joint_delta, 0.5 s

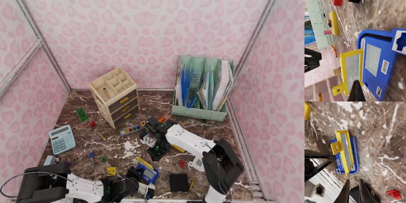R joints 43 99 71 -59 -16 -5, 205 -57 97, -16 24 -96, 71 -65 -28, 19. L joints -78 90 21 27 -35 62, 158 8 51, 69 -48 -55, -45 31 -84, 0. Camera -103 -57 912, 63 2 -77, 1 -100 -1

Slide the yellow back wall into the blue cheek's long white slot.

R614592667399624552501
